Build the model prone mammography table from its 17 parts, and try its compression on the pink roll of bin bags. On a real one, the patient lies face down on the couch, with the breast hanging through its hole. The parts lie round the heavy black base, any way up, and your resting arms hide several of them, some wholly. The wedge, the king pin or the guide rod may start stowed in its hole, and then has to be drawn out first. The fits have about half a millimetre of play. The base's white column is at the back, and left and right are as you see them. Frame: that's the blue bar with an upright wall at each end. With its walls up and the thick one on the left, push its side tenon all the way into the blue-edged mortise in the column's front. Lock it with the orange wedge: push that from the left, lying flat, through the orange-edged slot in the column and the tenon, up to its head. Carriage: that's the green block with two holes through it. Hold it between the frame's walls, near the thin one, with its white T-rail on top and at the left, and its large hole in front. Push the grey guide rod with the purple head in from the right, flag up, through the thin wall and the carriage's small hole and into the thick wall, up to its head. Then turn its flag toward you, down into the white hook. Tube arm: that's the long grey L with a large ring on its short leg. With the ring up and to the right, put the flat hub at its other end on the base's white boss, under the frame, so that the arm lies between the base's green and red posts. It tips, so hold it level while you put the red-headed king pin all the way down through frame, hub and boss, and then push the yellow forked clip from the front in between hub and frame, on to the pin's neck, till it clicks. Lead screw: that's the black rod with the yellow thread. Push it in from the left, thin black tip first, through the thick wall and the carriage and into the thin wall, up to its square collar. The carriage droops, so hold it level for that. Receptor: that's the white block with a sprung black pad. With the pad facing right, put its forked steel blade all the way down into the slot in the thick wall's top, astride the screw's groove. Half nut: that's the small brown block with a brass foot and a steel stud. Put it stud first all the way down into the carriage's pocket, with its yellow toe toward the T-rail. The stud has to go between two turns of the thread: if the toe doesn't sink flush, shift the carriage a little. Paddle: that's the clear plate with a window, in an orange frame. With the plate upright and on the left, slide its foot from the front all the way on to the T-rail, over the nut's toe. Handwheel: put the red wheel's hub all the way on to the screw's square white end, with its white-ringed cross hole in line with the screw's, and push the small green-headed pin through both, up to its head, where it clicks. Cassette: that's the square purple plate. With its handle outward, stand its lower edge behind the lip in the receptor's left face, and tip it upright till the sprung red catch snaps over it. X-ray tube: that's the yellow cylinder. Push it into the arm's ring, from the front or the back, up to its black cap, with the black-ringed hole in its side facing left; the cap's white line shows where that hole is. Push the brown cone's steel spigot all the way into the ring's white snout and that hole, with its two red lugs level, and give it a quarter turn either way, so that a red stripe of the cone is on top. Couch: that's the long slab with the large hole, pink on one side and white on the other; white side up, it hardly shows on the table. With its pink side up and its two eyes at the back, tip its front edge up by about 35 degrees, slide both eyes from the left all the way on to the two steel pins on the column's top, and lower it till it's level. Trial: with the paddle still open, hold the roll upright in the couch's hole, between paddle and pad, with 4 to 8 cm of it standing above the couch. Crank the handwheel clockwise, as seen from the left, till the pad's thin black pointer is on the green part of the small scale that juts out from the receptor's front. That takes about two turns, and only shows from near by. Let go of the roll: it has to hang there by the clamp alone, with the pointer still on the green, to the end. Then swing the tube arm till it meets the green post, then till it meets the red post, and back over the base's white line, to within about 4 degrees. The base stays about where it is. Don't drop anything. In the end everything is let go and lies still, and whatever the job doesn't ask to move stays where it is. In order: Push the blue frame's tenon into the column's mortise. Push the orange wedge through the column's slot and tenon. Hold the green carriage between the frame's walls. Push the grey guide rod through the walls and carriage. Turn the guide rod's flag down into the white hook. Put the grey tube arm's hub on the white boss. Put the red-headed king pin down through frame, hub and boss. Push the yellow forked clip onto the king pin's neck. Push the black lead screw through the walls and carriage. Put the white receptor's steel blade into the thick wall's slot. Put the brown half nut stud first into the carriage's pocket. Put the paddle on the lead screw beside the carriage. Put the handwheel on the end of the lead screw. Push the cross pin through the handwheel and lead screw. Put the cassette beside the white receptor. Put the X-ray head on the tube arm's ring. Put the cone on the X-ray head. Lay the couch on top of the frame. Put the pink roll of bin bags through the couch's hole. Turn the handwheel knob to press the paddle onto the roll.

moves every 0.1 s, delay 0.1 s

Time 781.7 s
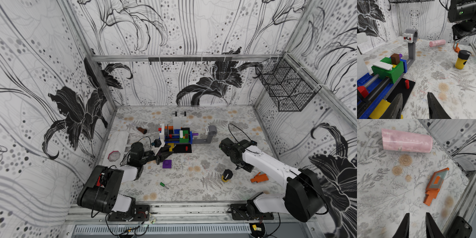C549 R594691338560578518561469427024 L489682356591515538538501408033

R517502495528520501500
R518503496528520501500
R520507497527521500500
R522510497525522499500
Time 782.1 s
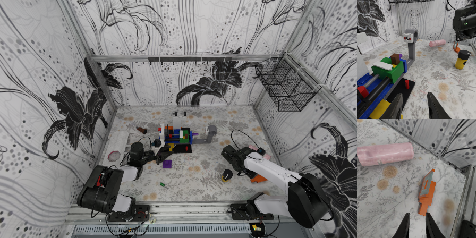C549 R602694333570568520545479413024 L489682356591515538538501408033

R524513499522520500500
R521515502518516500500
R517514505516512502500
R509509509514508503500
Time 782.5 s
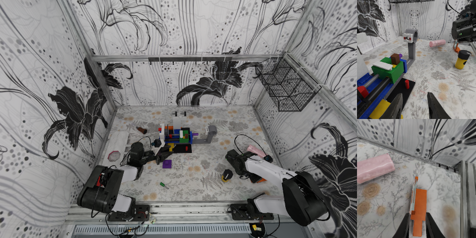C549 R611699330579560514527487405024 L489682356591515538538501408033

R506507511512505505500
R505507512511502505500
R505507510509501505500
R504506510508500505500
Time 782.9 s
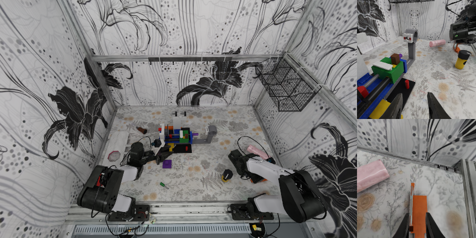C549 R615702330581558512521491403024 L489682356591515538538501408033

R502504511508499506500
R502503511507499506500
R502503511508499506500
R502502512508499505500
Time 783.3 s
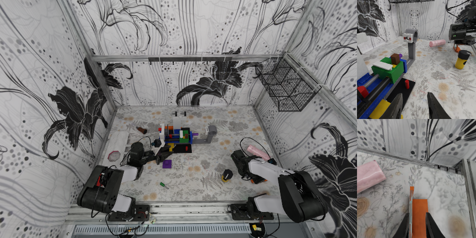C549 R617704330581558511520491402024 L489682356591515538538501408033

R500501511508499505500
R497498512508499505500
R496497511508499505500
R496497510508499505500
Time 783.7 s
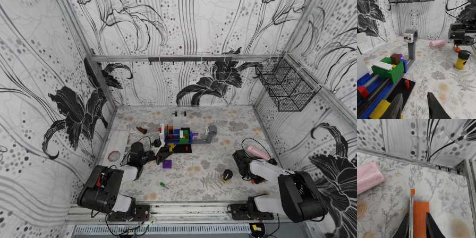C549 R619705330581558511520491402024 L489682356591515538538501408033

R496497510508499505500
R496497509508499505500
R496498507506500505500
R496501504504500504500
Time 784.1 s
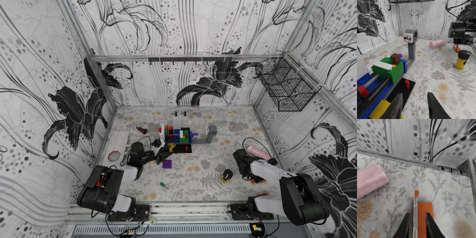C549 R619704332580558514521495402024 L489682356591515538538501408033

R497503502501500504500
R497502501501500503500
R498501501
hold
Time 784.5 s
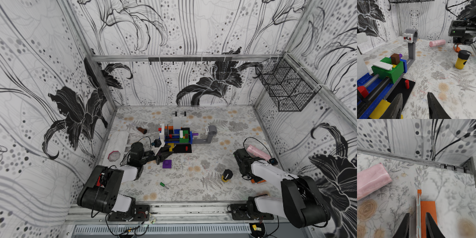C549 R618704333579560516521499402024 L489682356591515538538501408033

hold
hold
hold
R508505501
R514509502
